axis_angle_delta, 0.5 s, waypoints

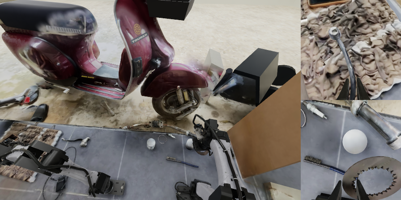R 222 -262 403, 22 9 -97, 18 -98 -5, 20. L 121 775 353, 34 54 -77, 86 -51 2, 10. Camera -101 -3 1146, 68 5 -74, 8 -100 1

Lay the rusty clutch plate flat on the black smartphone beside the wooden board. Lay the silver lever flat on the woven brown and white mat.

right position: 5.4 -14.3 1.2; rotation: -0.38 -0.15 -0.91 8.6; gripper: 0.0
left position: -3.0 10.1 -3.9; rotation: -0.25 0.18 0.95 15.8; gripper: 0.0
